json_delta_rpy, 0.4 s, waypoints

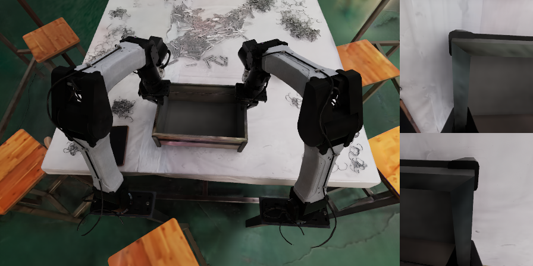R 346 -123 92, -5 12 -99, -2 -99 -12, 11. L 355 188 96, -1 -2 -100, -1 -100 2, 11. Camera -83 -5 728, 45 5 -89, 6 -100 -3

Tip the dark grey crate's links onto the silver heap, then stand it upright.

{"right": {"position": {"x": -0.1, "y": -2.5, "z": 9.4}, "rotation": {"roll": -0.8, "pitch": -0.2, "yaw": 0.8}, "grip": 0.54}, "left": {"position": {"x": -2.0, "y": 0.1, "z": 7.6}, "rotation": {"roll": -0.5, "pitch": 2.4, "yaw": 0.5}, "grip": 0.54}}
